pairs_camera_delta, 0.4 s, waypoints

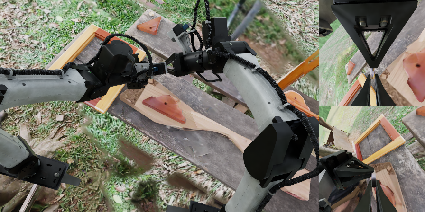R 13 -125 659, -83 3 56, 54 -24 81, 9. L -26 -122 673, 65 -25 72, 16 97 20, 10. Camera 712, 17 -39 -90

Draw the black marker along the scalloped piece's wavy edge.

R: position x=+16 y=-19 z=-35 rotation rx=+2.8 ry=-0.4 rz=+1.7 grip=-9 | L: position x=-23 y=+4 z=+10 rotation rx=-2.6 ry=-6.0 rz=-1.0 grip=-10
